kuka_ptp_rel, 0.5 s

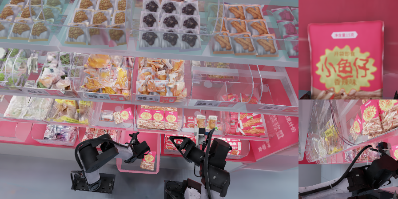R joints -17 38 58 -67 -61 32, 162 -144 393, 57 74 -35, 0 -43 -90, 91. L joints -53 104 35 -10 -21 -54, 214 69 25, 40 7 -91, 7 -100 -5, 85. Camera -89 -35 1065, 57 3 -82, 9 -100 2

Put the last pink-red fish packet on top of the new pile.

R: GRIP(91.6)
L: PTP_REL {A1 -0.07, A2 -0.66, A3 -0.62, A4 0.93, A5 0.62, A6 -0.18}
L: GRIP(73.6)
